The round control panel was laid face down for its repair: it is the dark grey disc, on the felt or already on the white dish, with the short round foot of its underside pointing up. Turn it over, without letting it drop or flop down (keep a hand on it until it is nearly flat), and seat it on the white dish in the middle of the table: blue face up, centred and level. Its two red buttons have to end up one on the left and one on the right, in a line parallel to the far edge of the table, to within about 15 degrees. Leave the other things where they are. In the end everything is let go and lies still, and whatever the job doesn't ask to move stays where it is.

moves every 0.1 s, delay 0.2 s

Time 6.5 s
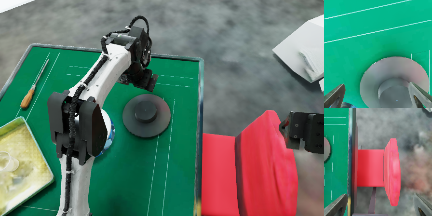C562 R576595290506587549599499489094 L477654356506598517595500470094

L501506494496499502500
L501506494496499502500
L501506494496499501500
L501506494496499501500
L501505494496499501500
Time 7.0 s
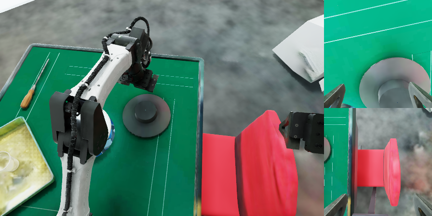C562 R576595290506587549599499489094 L477655356505598516595500470094

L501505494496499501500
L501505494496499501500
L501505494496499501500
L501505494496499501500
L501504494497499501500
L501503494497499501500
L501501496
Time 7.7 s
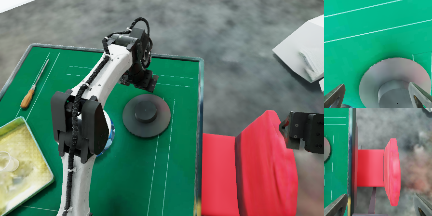C562 R576595290506587549599499489094 L477656356505599515596500470094

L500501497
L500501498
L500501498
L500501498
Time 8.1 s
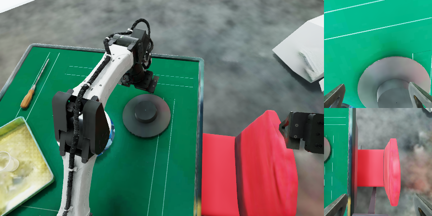C562 R576595290506587549599499489094 L477656355505599514596499471094

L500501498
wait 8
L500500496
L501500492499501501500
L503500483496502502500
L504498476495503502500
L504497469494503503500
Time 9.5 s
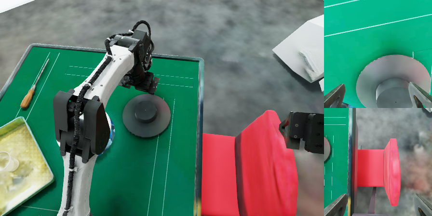C562 R576595290506587549599499489094 L478657353504599511595499470094

L502494467494503503500
L501485474497503502500
L500478480
L498481482500502501500
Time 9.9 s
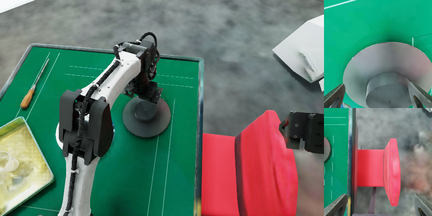C562 R576595290506587549599499489094 L481661345501600502594499467094

L498483483499501501500
L499484487
L498484486500501500500
L497484488
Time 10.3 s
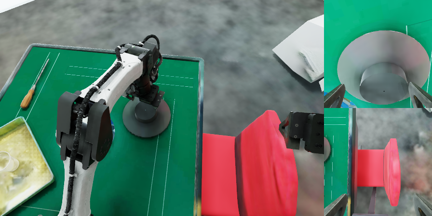C562 R576595290506587549599499489094 L481661341500600499594500465094

L498483488501501500500
L499482488501501500500
L499483488
L498483490
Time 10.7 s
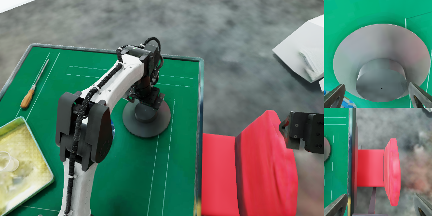C562 R576595290506587549599499489094 L482661338499600498593500464094

L497484492
L496483494
L496483495
L496483495
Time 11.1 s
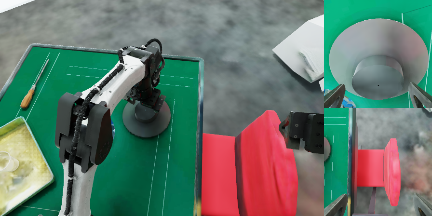C562 R576595290506587549599499489094 L482661337499600497593500464094

L497483496
L496484495
L496484495
L496484496
L497483496
L497483496
L497483496
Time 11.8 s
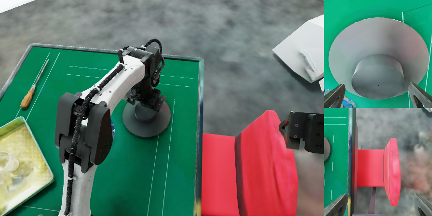C562 R576595290506587549599499489094 L482661337499600497593500464094

L497483496
L497485496
L497488496
L497496498
L498504499
L499511501
L501511504503501499500
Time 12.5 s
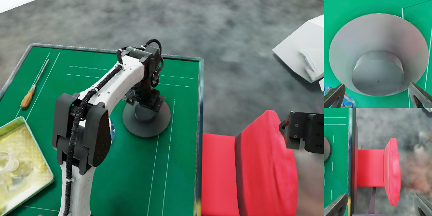C562 R576595290506587549599499489094 L481661335499600495593500464094

L501511506504501499500
L501512506503501499500
L501515505
L501518505
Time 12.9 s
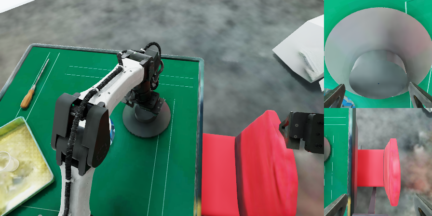C562 R576595290506587549599499489094 L481662335499600496593500464094

L501521505
L501523505
L501524505
L501526505
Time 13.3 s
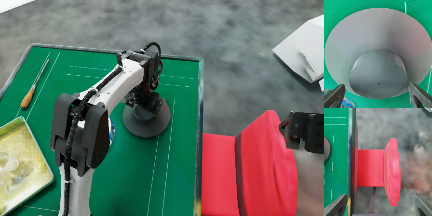C562 R576595290506587549599499489094 L481662335499600497593500464094

L501528505
L501528505501501500460
L501528505501501500460
L496527506501500502460
